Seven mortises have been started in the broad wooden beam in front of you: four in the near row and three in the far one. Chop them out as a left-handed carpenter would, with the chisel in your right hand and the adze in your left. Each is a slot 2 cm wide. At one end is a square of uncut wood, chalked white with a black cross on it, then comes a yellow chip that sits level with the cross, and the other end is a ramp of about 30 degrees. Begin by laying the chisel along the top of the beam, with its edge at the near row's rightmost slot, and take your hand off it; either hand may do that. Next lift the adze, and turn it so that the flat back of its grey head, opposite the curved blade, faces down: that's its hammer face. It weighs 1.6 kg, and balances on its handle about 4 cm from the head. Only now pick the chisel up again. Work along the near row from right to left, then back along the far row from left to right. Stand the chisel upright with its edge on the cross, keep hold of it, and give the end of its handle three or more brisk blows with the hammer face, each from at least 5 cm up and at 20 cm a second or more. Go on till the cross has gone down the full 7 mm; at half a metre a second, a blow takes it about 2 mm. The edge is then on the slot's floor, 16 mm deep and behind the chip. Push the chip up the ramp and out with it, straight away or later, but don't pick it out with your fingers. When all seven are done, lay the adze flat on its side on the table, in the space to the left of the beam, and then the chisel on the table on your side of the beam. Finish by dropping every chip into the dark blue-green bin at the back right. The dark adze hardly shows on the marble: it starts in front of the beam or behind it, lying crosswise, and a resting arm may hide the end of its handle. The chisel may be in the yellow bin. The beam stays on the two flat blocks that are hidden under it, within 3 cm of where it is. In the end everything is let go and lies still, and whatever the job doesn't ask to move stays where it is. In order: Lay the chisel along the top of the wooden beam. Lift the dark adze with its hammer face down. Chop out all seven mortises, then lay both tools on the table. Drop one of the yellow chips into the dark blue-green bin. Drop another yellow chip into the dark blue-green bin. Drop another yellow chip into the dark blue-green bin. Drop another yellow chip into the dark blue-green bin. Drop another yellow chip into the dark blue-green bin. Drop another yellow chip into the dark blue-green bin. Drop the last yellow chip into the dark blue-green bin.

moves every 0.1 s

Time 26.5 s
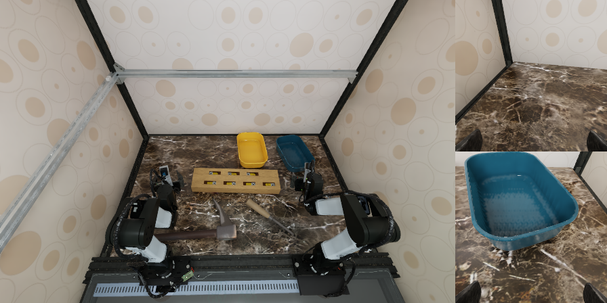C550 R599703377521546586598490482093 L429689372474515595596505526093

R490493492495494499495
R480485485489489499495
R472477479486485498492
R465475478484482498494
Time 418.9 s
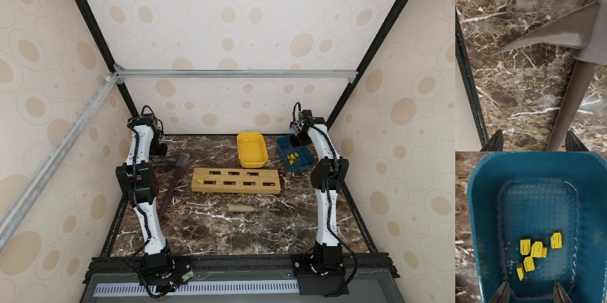C550 R595696419501596529598494518041 L417685386492599507600508497055

R500492505503500501500
R499498502
R500499501
hold
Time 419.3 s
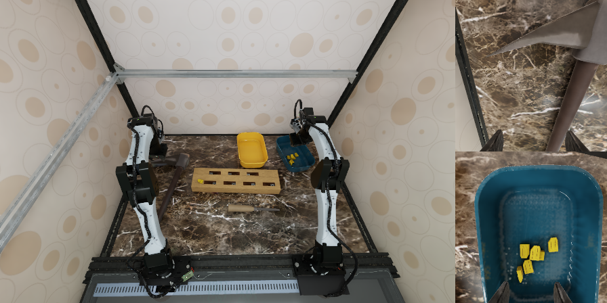C550 R595693421500594533598494518041 L417685386492599507600508497055

R500505498
R500506497
R500506497
R500505498
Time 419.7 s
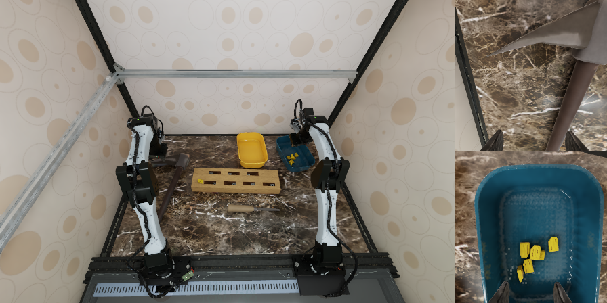C550 R595693420500595533598494518041 L417685386492599507600508497055

R500505498
R500505499
R500503499
R500503499
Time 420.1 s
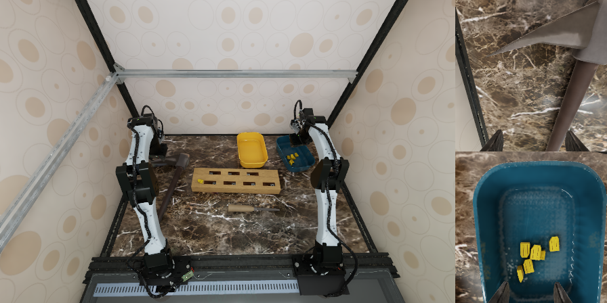C550 R595694420500595532598494518041 L417685386492599507600508497055

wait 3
R493500500500498500500
R473500502501494500500
R443501504503488500500
R408502504504481501500
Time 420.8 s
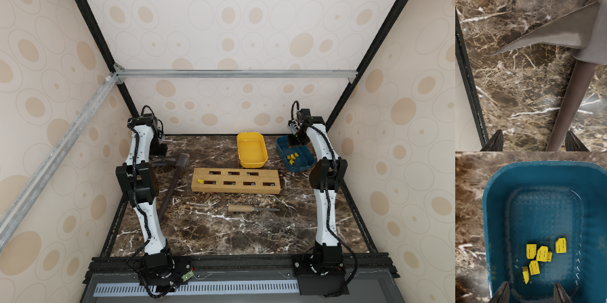C550 R592695420499595531598494520041 L417685386492599507600508497055

R372501500507474502500
R349497492510469503500
R393497494508478503500
R391494484509478504500
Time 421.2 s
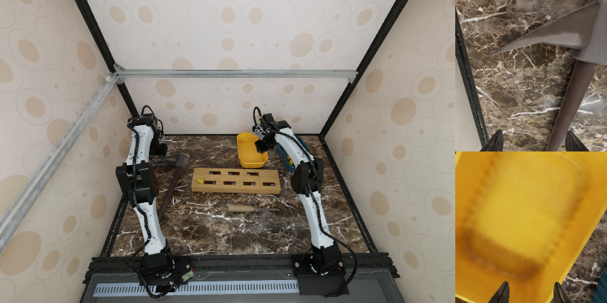C550 R544698414486594531586496551041 L417685386492599507600508497055

R383492474510476505500
R362494456511471506500
R390496462509477505500
R387499447508475506500
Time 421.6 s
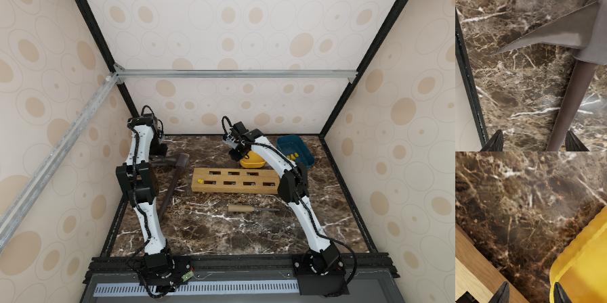C550 R511697402475592532571495570041 L417685386492599507600508497055

R395498441507476506500
R399494436508477507500
R402491431509477508500
R416491436508480508500
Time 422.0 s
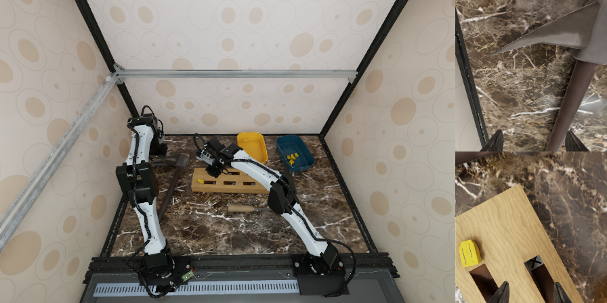C550 R477699377463589526549495587041 L417685386492599507600508497055

R445493458506486507500
R472491485505494506500
R491490506504499505500
R496490511504500504500
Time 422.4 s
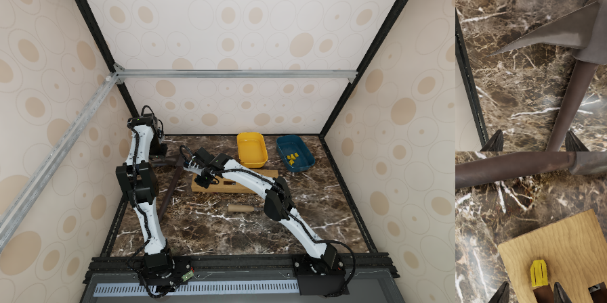C550 R468699368459588523541496591041 L417685386492599507600508497055

R495490509504500504500
R494490506504500503500
R493490505504499503500
R493490504504499503500
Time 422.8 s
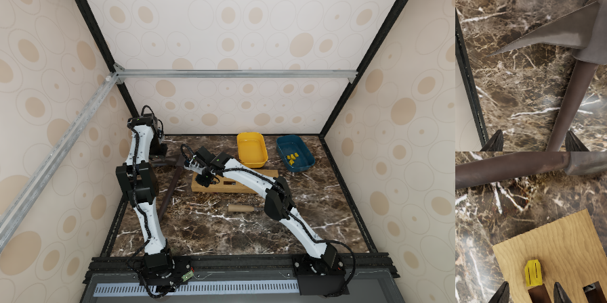C550 R468699369458588524541495591041 L417685386492599507600508497055

R494491504504499503500
R495493503503499502500
R498495502
R500496501
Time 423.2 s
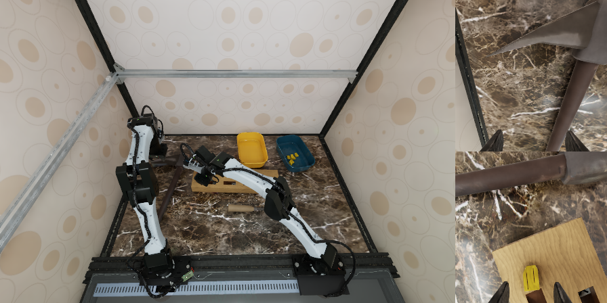C550 R467698370456586525541494591041 L417685386492599507600508497055

R500497501
R501498500
R501498500
hold
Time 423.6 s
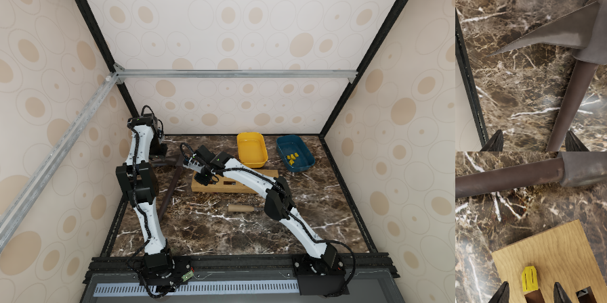C550 R466697370456586526541493591041 L417685386492599507600508497055

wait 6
R501503499
R501507499499498500500
R501507499
R500506500500497501500
R498502501501496502500
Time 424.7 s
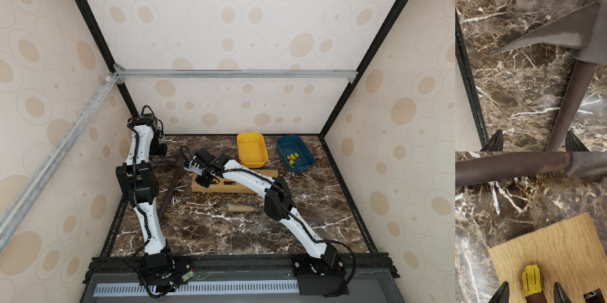C550 R468701369458588524539493592041 L417685386492599507600508497055

R497499501501496503500
R496497501501497504500
R496497502501497504500
R497496502501498504500
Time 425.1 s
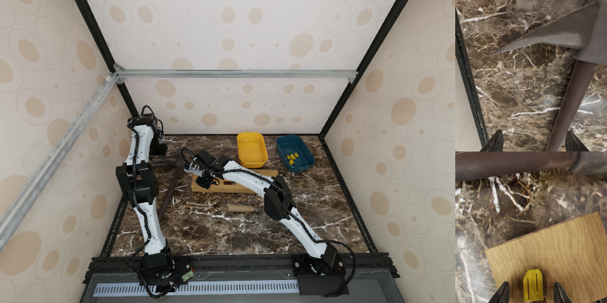C550 R467704369458587524537493593041 L417685386492599507600508497055

R497498501501498503500
R500500500500500500500
hold
hold
hold
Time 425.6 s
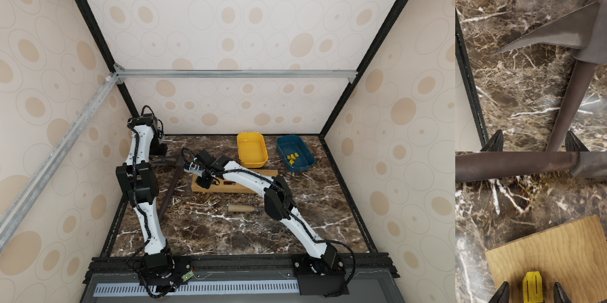C550 R467704370457587524536493593041 L417685386492599507600508497055

R500499499500500500466
R500499499500500500465
R500500500500500500482
R500500500500500500492
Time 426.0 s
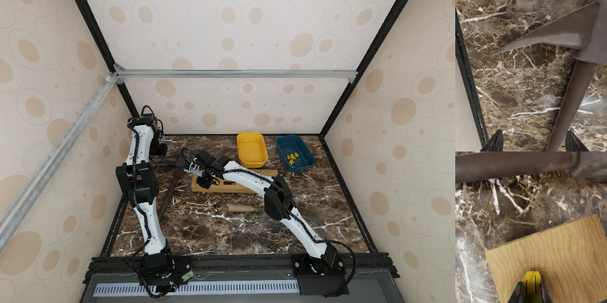C550 R467704370457587524536493593016 L417685386492599507600508497055

R500500500500500500492
R500499500500500500492
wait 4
R502481501500500502490
R505463503501501502490
R515459507500503502490
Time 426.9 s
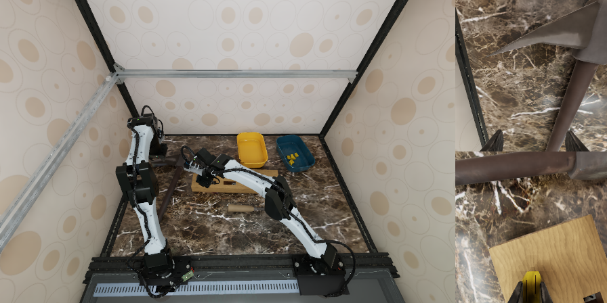C550 R467699370456587524536492593016 L417685386492599507600508497055

R525462511499505501490
R538479512496508497490
R544485514495509496490
R546490513495510496490
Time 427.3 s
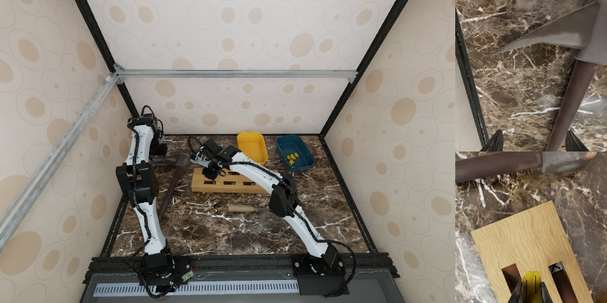C550 R477693375460588526543493590016 L417685386492599507600508497055

R547492511494510497490
R546493510495510497490
R544492511495510498490
R543491511495510498490
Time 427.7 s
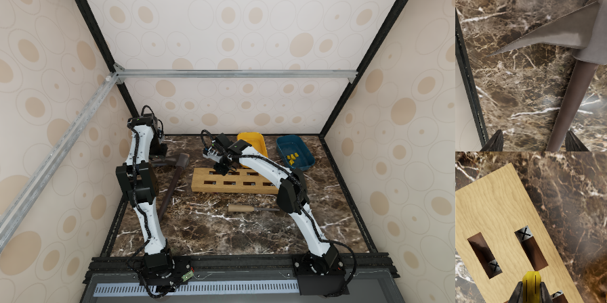C550 R491693380467591525552496586016 L417685386492599507600508497055

R543492510495509498490
R544494508495509498490
R545495507495509498490
R545494507495509498490
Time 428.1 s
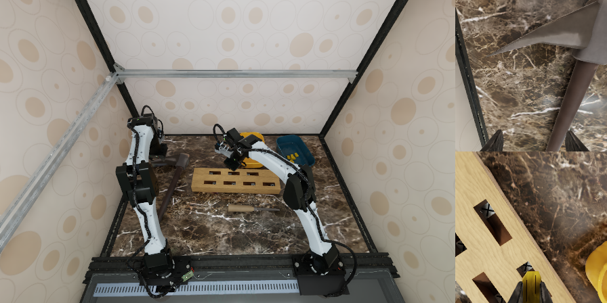C550 R505693386472593524560497580016 L417685386492599507600508497055

R544493508495509498490
R544494507495509498490
R544495505495509498490
R544496504495509498490
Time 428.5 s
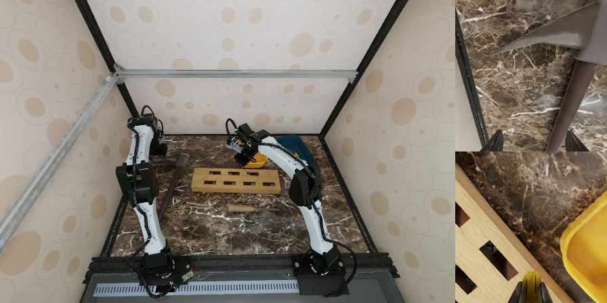C550 R518692391477594524568498574016 L417685386492599507600508497055

R544496504495509498490
R544496504495509498490
R544496504495509498490
R545497503495509498490
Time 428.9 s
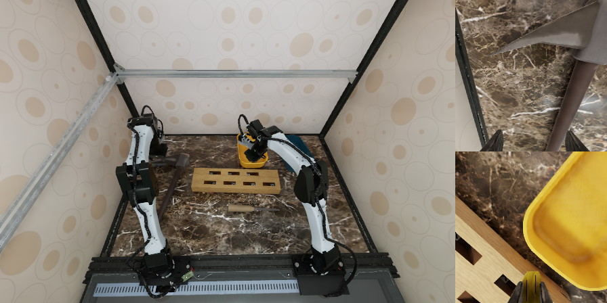C550 R530692395481595523574499567016 L417685386492599507600508497055

R544497503496508498490
R544496503496508498490
R544496503496508498490
R544496503496508498490
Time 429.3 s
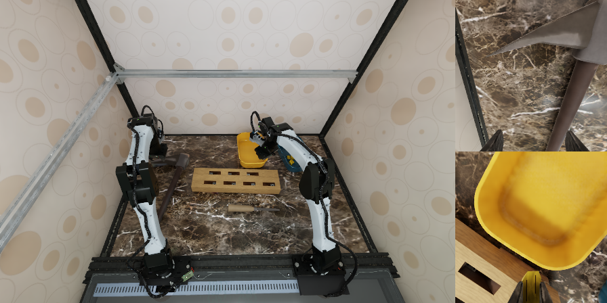C550 R546693399485597521582500558016 L417685386492599507600508497055

R544495504497508498490
R543495506497508498490
R542496506497507497490
R542498506497507497490
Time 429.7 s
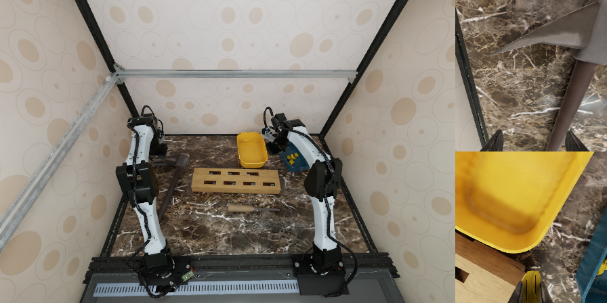C550 R560690403488597523587499549016 L417685386492599507600508497055

R542506505495507497490
R543513504494508497490
R544517505493508497490
R544518504493508497490
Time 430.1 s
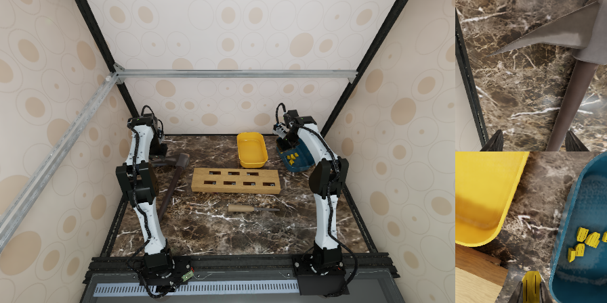C550 R574689406492597523592498540016 L417685386492599507600508497055

R543517504493508497490
R540517503493507497490
R534516501494506497490
R528517499494504498490
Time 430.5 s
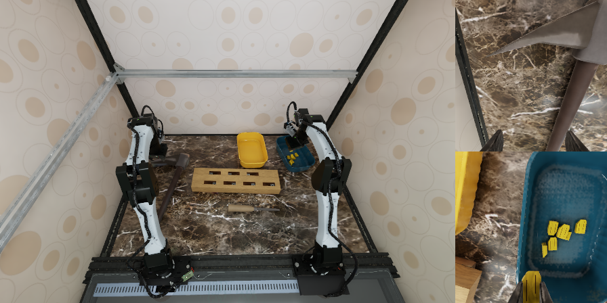C550 R586690410495597523595497532016 L417685386492599507600508497055

R517516496494502498490
R514515497494502499490
R513515497495502499490
R513515497495502499490
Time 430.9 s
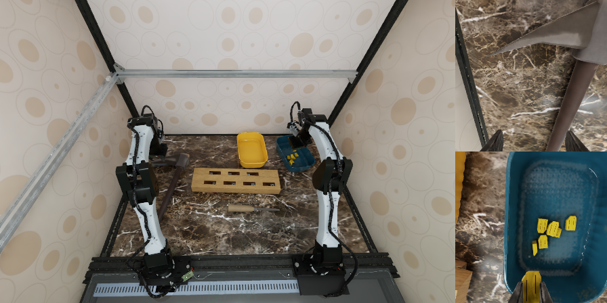C550 R591690410497597523596496529016 L417685386492599507600508497055

R514516497494502499490
R513516497494502499490
R511516497494502499490
R511516495494501499490
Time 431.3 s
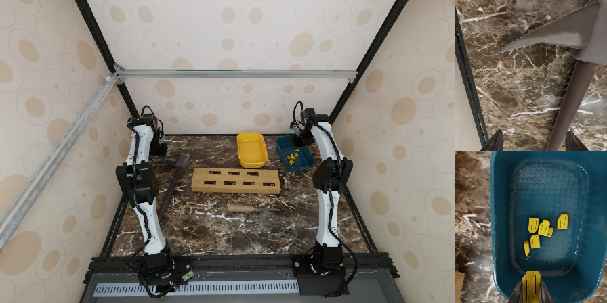C550 R594691411498597523596496527016 L417685386492599507600508497055

R511515495495501499490
R509514496495501499490
R506514495495501499490
R503514495495500499527
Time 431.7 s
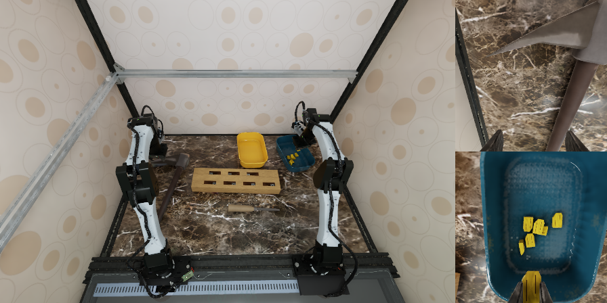C550 R596691412499597522597496525019 L417685386492599507600508497055

R502515495495500500527
R501515495495500500519
R501515495495500500500
R502514495495500500500
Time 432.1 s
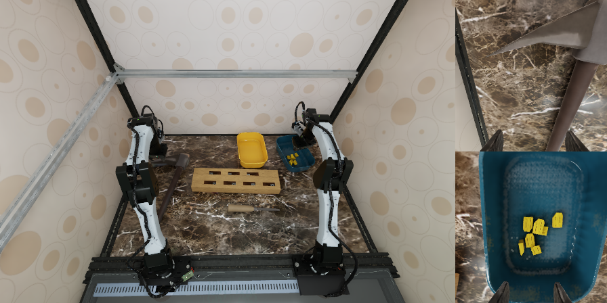C550 R596691412499598522597496525041 L417685386492599507600508497055

R501512495495500500500
R501508496497500500500
R501503498
R501498499
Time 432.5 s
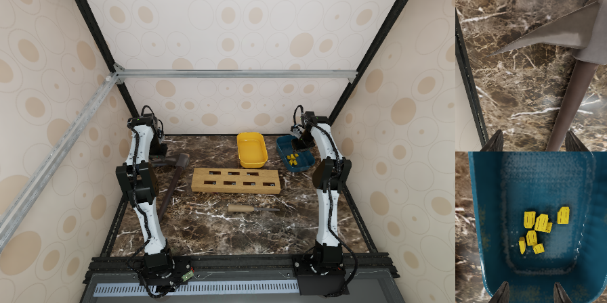C550 R596696410498599516597497525041 L417685386492599507600508497055

R501494501
R500492503
R500490504503500499500
R500490504503500499500
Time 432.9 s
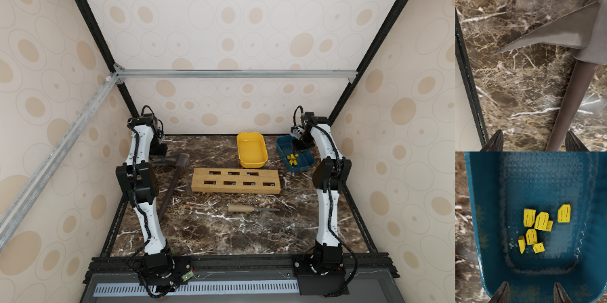C550 R597696410499599516597497525041 L417685386492599507600508497055

R500491504503500500500
R499495501
R499497500
R499497500
R499497500
R499497500
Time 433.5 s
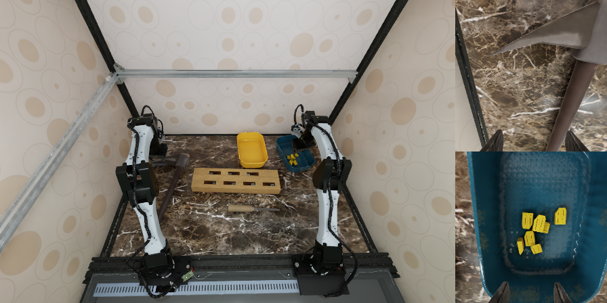C550 R597695410499598518597496525041 L417685386492599507600508497055

R499498500
hold
hold
R499500498
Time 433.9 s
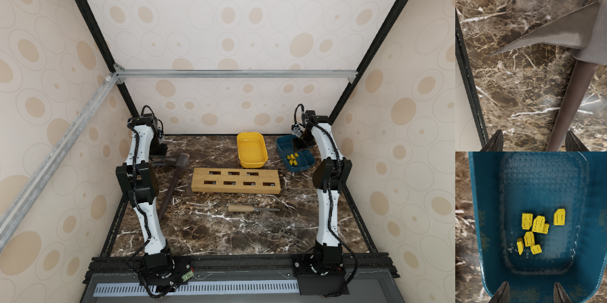C550 R597694411499598518597496525041 L417685386492599507600508497055

hold
hold
hold
hold
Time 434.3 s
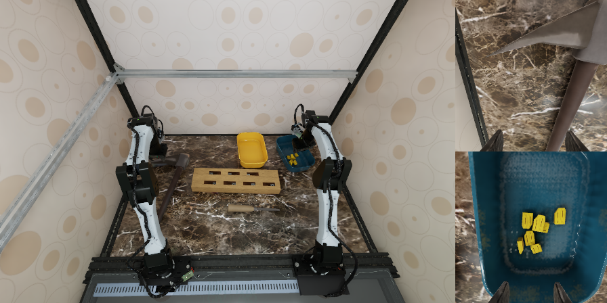C550 R597695410499598518597496525041 L417685386492599507600508497055

hold
hold
hold
hold
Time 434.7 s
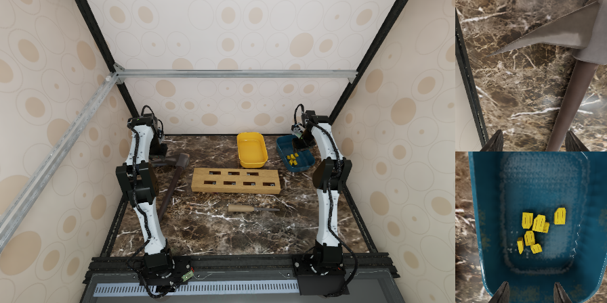C550 R597695410499598518597496525041 L417685386492599507600508497055

hold
hold
hold
hold
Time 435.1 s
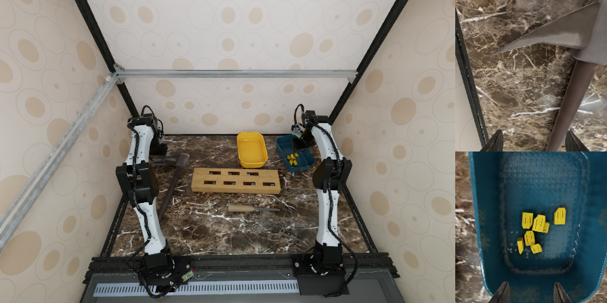C550 R597695410499598518597496525041 L417685386492599507600508497055

done
